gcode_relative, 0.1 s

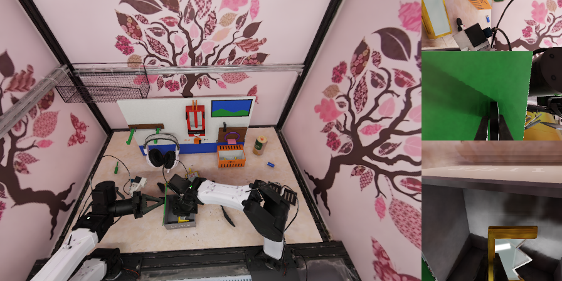R 180 63 56, -6 39 -92, 2 -92 -39, 5. L 189 130 172, 22 -95 -23, 1 -23 97, 8. Camera -73 -51 817, 66 -4 -75, -5 -100 1

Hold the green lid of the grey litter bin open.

T1 G91 G1 X0.0 Y-0.1 Z-0.3 A0.0 B0.0 C0.0 S0.0
T2 G91 G1 X0.0 Y0.0 Z0.0 A0.0 B0.0 C0.0 S0.0
